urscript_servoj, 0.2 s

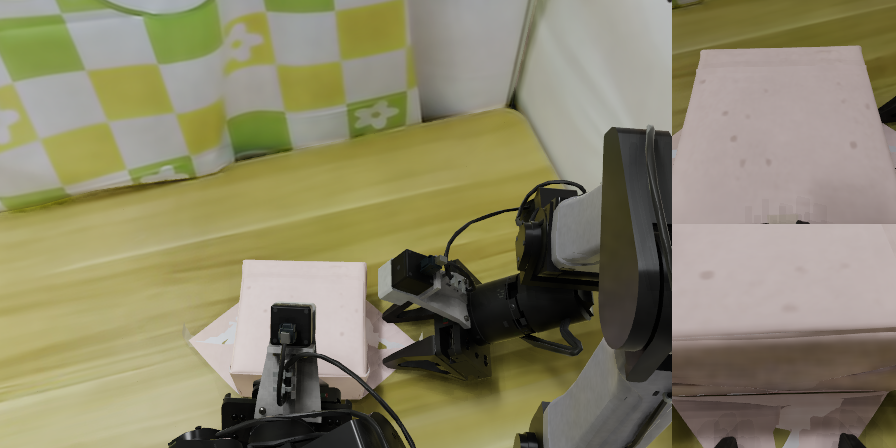R joints -20 89 26 -30 -55 -95, 204 -151 14, 24 79 -57, 95 -30 -1, 48. L joints -85 81 34 -13 -49 -53, 158 -39 77, 79 -25 -56, -31 -95 -1, 13. Camera -125 0 726, 55 -15 -82, -26 -97 0
servoj([-0.3522, 1.5532, 0.4452, -0.5314, -0.9561, -1.6529]) # right
rq_move(123) # right
servoj([-1.4800, 1.4154, 0.5984, -0.2297, -0.8622, -0.9275]) # left
rq_move(219) # left

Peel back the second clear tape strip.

servoj([-0.3469, 1.5601, 0.4385, -0.5344, -0.8934, -1.6605]) # right
rq_move(122) # right
servoj([-1.5350, 1.4562, 0.5250, -0.0453, -1.0198, -0.9105]) # left
rq_move(232) # left
